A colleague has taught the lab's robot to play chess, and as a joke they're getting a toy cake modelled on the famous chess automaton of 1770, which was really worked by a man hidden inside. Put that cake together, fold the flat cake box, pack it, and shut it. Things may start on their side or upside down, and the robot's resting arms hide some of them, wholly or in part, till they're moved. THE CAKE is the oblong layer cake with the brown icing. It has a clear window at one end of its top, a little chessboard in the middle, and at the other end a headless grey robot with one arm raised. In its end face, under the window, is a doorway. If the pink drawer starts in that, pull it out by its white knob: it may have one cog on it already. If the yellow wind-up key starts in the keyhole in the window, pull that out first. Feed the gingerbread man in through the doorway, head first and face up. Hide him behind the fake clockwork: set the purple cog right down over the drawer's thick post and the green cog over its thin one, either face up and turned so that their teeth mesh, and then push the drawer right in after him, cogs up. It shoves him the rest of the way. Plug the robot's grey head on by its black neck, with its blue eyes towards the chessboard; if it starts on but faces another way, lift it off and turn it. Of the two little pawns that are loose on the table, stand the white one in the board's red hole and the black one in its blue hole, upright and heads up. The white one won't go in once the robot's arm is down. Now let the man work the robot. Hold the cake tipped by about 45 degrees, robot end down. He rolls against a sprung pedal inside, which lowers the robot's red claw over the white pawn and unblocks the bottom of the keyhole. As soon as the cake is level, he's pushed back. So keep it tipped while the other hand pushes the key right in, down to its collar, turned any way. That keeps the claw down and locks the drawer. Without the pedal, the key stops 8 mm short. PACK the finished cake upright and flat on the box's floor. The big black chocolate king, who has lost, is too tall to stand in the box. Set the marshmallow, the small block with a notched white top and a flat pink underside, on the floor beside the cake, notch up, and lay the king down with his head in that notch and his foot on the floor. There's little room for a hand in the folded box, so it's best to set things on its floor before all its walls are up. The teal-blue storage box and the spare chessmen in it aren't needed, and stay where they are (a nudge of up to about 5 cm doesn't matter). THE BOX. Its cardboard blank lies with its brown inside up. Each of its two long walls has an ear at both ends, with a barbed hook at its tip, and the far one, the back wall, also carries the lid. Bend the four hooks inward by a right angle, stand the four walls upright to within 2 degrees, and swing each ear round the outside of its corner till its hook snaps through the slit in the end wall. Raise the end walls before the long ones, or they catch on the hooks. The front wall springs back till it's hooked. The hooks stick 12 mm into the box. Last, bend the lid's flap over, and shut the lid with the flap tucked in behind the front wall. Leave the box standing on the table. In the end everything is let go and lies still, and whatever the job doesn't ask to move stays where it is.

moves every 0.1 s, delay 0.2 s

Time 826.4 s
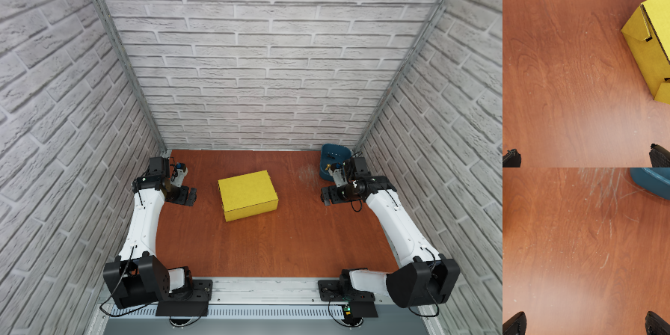C551 R584677354494591541598498518093 L434678354506591541598501482094

done
